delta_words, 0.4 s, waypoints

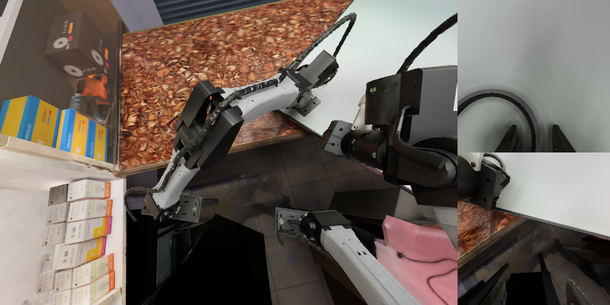R 249 358 141, 20 87 46, 91 0 -40, 56. L 252 489 339, 49 80 36, 59 0 -81, 33. Camera 559, -6 95 30, 100 6 0

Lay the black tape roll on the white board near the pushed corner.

R up 1 open 1 L left 8 up 36 near 7 tipnear 1 tipleft 2 open 1
